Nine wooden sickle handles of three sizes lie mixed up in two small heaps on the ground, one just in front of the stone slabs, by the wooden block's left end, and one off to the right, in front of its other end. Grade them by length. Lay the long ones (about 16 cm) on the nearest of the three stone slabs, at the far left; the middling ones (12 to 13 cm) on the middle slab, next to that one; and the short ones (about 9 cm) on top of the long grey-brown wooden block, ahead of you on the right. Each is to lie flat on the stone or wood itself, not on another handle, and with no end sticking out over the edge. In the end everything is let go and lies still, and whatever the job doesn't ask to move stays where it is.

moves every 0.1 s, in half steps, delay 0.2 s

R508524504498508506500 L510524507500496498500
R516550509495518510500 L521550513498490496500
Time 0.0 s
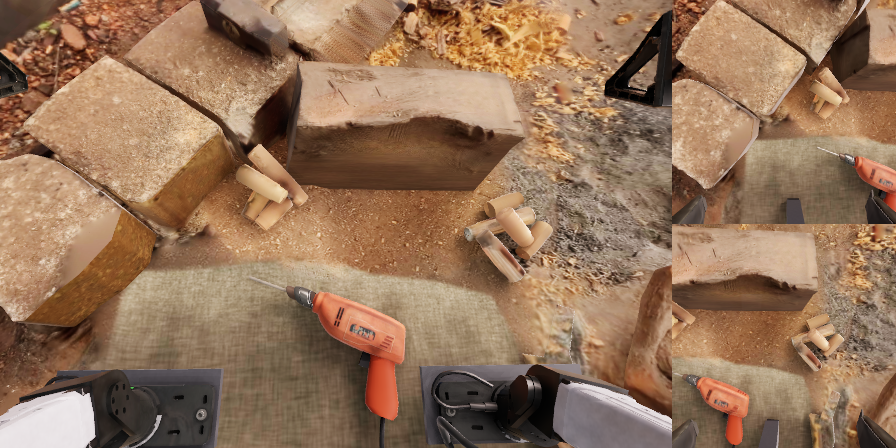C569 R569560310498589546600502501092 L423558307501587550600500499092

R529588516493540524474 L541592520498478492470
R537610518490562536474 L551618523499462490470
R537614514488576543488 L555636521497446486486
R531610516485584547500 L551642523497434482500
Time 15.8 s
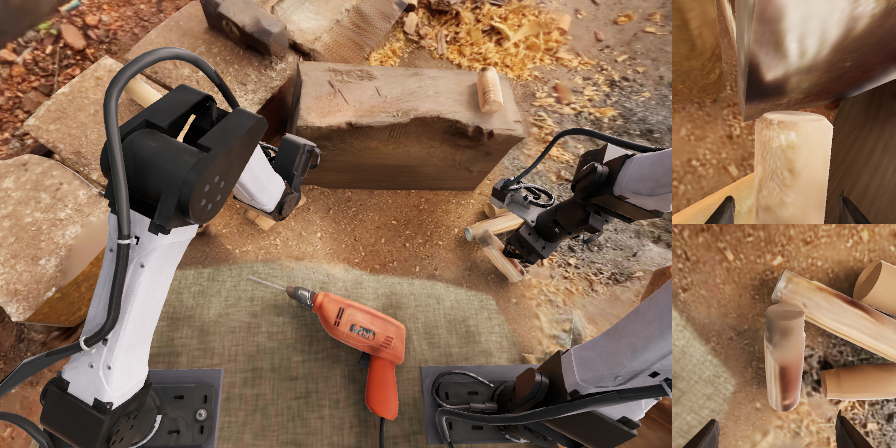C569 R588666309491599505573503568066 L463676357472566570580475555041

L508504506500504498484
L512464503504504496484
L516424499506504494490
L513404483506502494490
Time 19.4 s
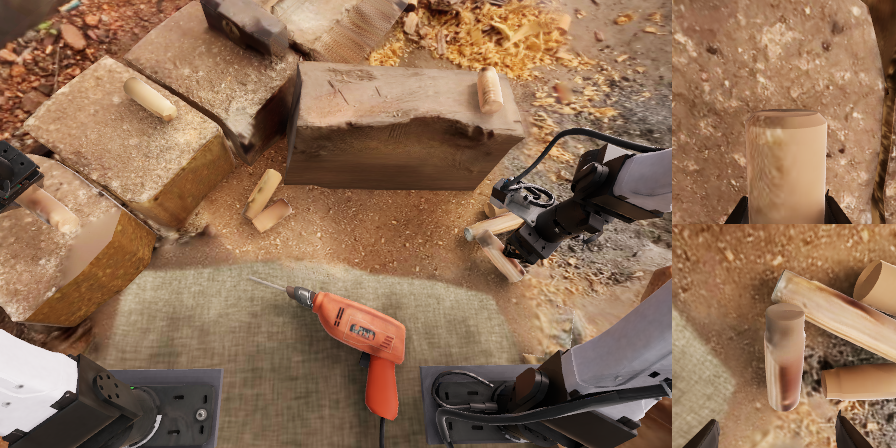C569 R588666309491599505573503568066 L363644323476596514557502582041

L496494502
L496494502
L498494502
L500494502
L500494502
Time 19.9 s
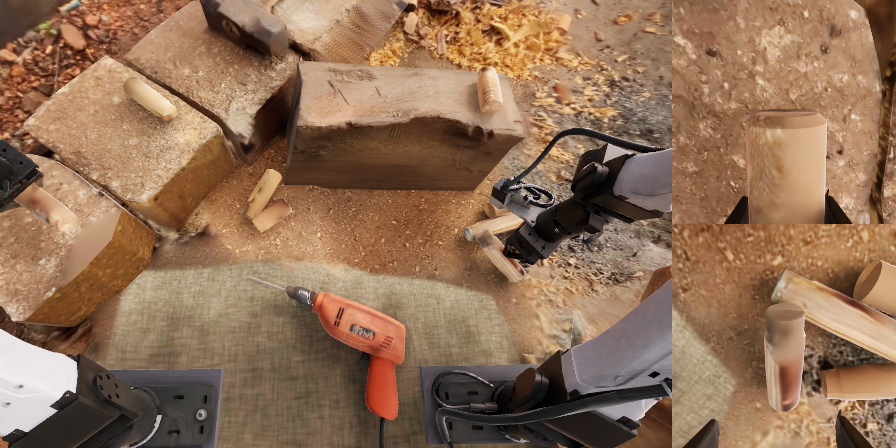C569 R588666309491599505573503568066 L363643323476596515556501583041

L500494502
L500496500
L500496500
L500496502
L500496500
L500496502
L500496502
L500496500
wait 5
R498520506502500502500 L498520504
R493540512506500504500 L494536508
R487570517510502509500 L494548508
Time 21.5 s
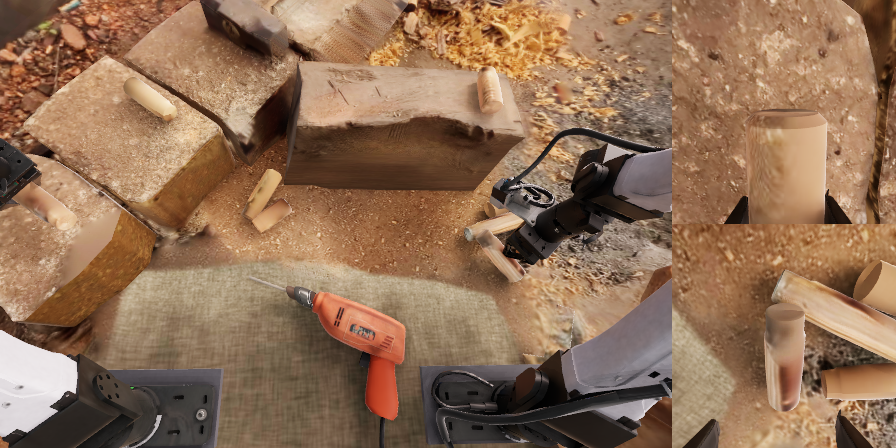C569 R588666309492599505573502568066 L362643324475596516556501583041

R479586521513502513500 L498564502494500494490
R475578517513500515500 L502570498492500494490
R475560515513502515500 L502570496492500494490
R481536519513502513500 L502554494492500494490
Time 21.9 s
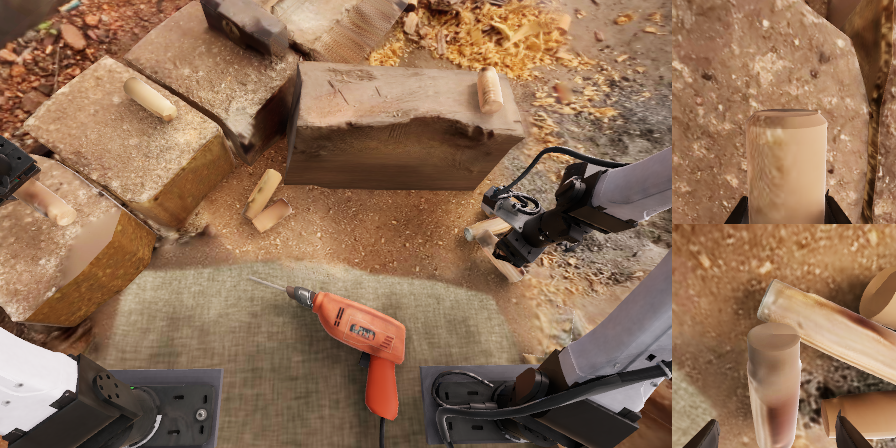C569 R587680311490599510573501568066 L360646326473595519557500583041

R483526519513502511500 L504544492492500494490
R487514515510502509460 L504538492492500494522
R491506512506502506460 L507536490492500494522
R493500510504502506479 L507538488492500494516
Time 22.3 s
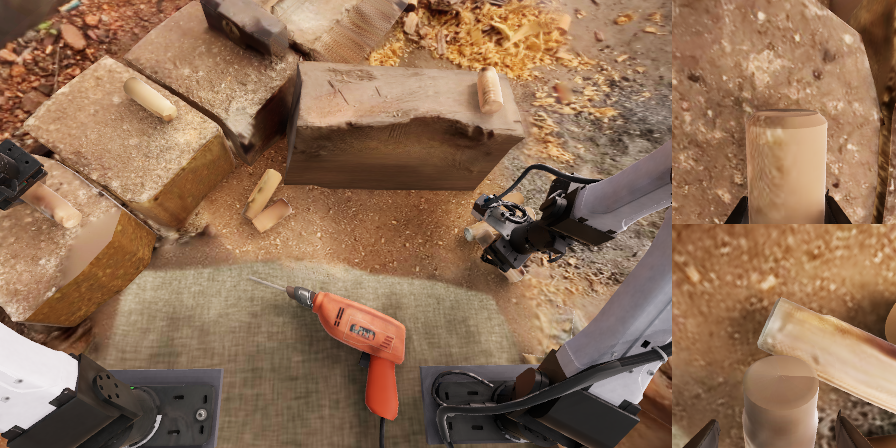C569 R585686312487598516573499568046 L360648327473595519557500583046

R493498510504502506485 L509542486492500494500
R501462514508502504485 L513492485496500496500
R511424519512502503485 L515434487502500500500
R503400520512504503490 L531400486504502500500
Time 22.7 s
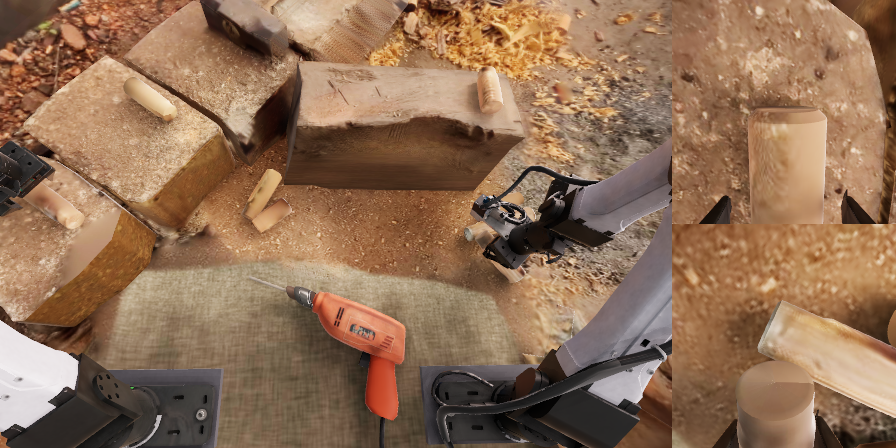C569 R585686312486598516573499568040 L361650326475595517557501582062

R495388528514504501490 L541376490508504502500
R444400529507508512490 L587396487507512490510
R395412522499516524490 L635428481503522476510
R352420526492522536490 L673452481502534462505
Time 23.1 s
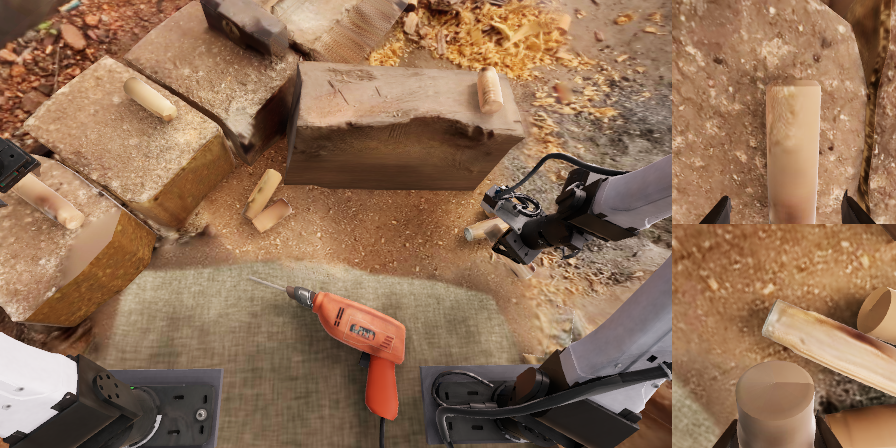C569 R585673312485597517575500566040 L365635323476596517557499582067

R340418531490530542490 L685458484504540456500
R338418533485540547490 L687458488513544451500
R336416535481544551490 L689458486517550447500
R334412539475546555490 L693458484523554443500
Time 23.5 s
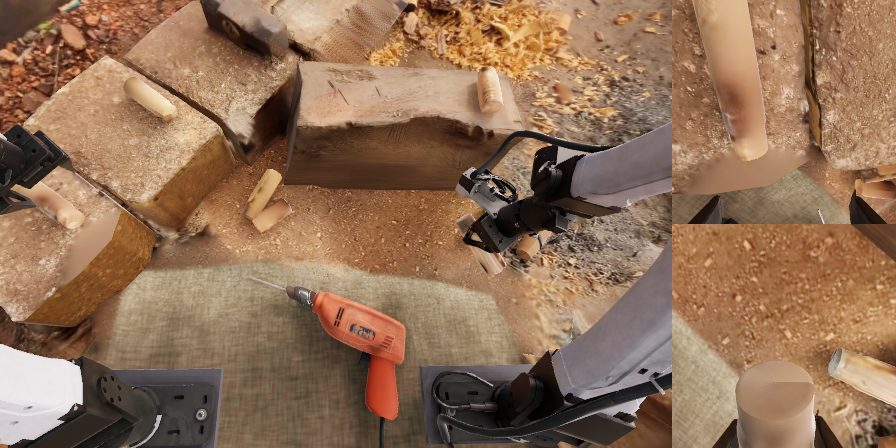C569 R561664313469595509578520559040 L392628320500598518569487571072

R333406549475546555490 L697460483525556439500
R331400555475546555490 L701458481531554438500
R329396551471544557490 L703458479535554438500
R325392547467540554490 L704460477537550440500
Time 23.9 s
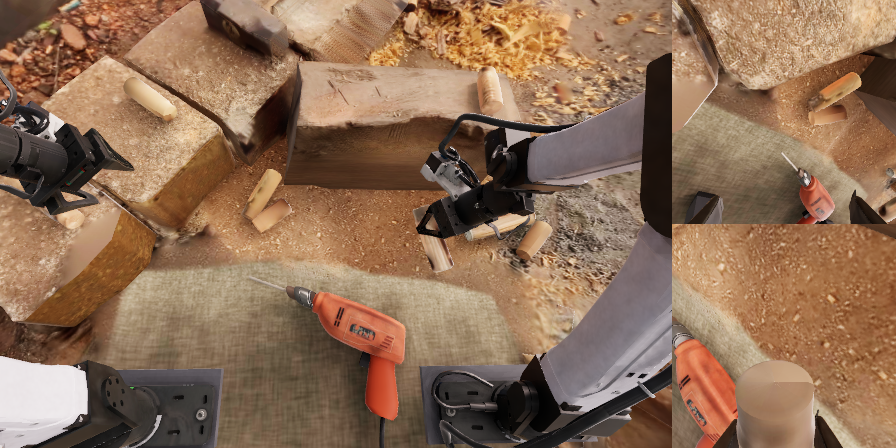C569 R536656315449586502580546538040 L420624318533592523577460550072

R325390543465536552490 L701460479541546440500
R334392539469530546490 L700468473537540444500
R342396536472526541490 L698476465529534443500
R378412528476520531490 L685498458517524451500
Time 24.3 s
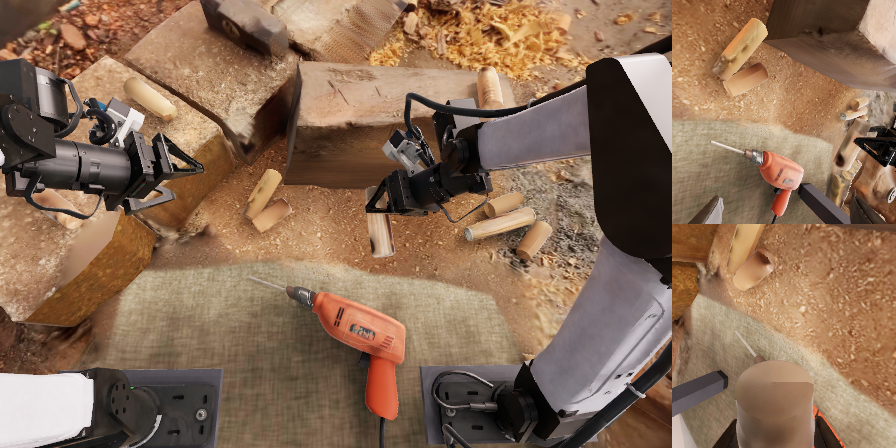C569 R510645320432573498572567516040 L450620318561573531572433516072

R407424523483516525490 L667518449504518458500
R445444517489510517490 L621532448490508471500
R465454516495506512490 L579544452477502485500
R473458515501502510490 L536540462474496493500
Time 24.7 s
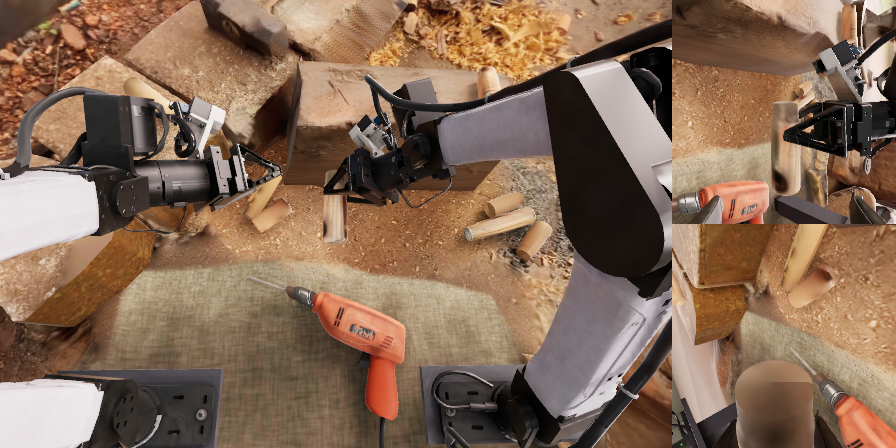C569 R496639322425566497566575502041 L478619317579551534557418491072

R475462513504500508490 L515526475482496499500
R477462511506498508490 L503518480488496501500
R477462513508496508490 L501516482492498502500
R481466511508496508490 L503514482
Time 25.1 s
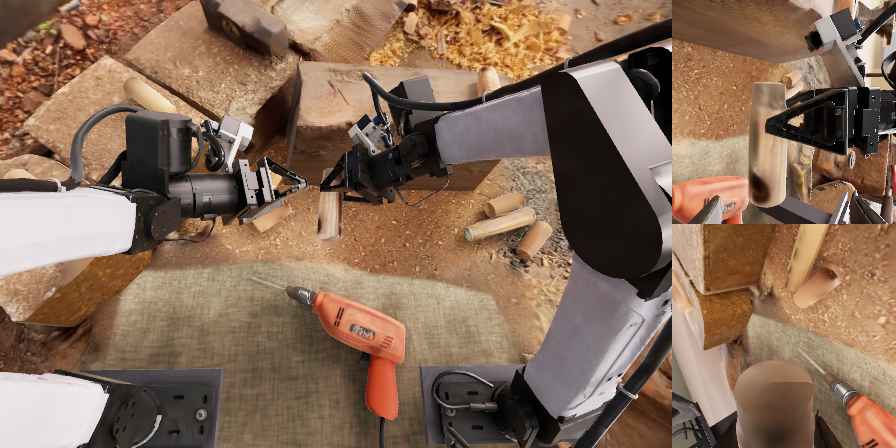C569 R495638322424565497565576498041 L483622314580551531554416499072

R487472509506498506490 L503514482
R494480504506498504490 L503512486
R496484504 L500506492
R498490504 L500502496
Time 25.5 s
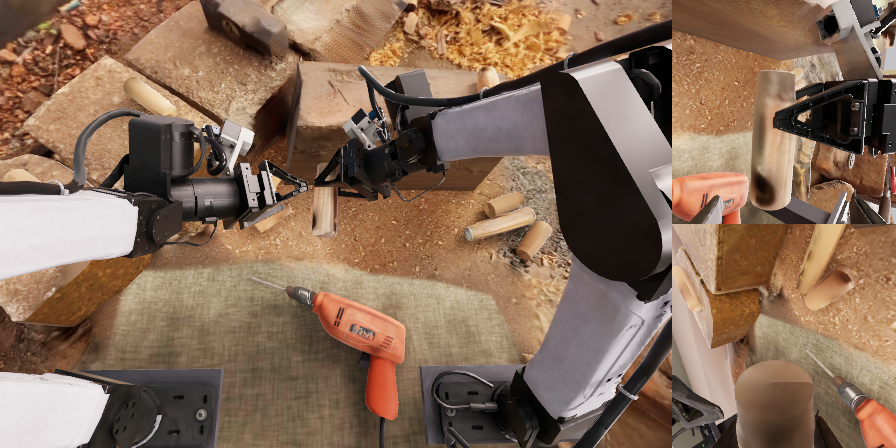C569 R493635323422563497563578500041 L483624313580552529554416501072

hold
hold
hold
L516516495508506500500
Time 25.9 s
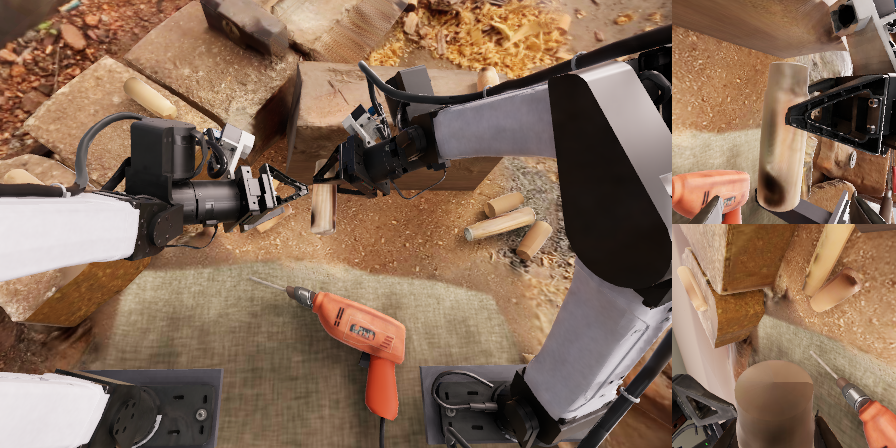C569 R493634324422562498562578501041 L483624312580553529555416502072

L535532490512510499500
L555550485504508500500
L563562483496504502500
L553550491492498504500
L536542496490494503500
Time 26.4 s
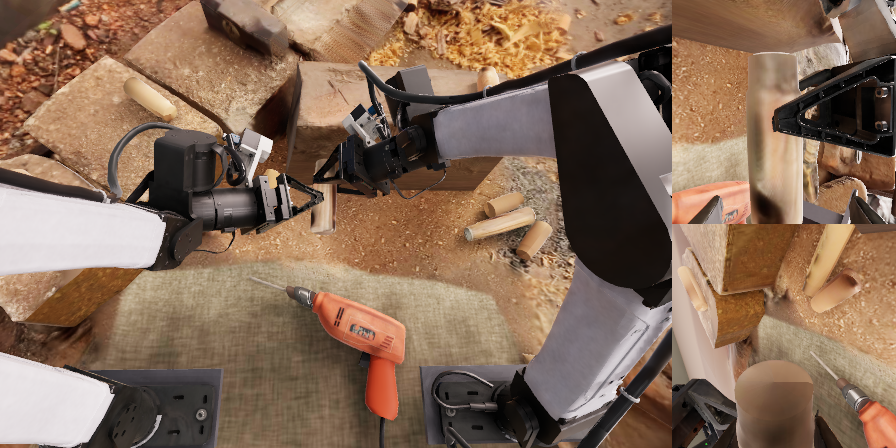C569 R493634324422562498562578501041 L492629311583549528553416490072

L516522505494492502460
L506512508496492502460
L500506508498494502473
L502500506498498500483
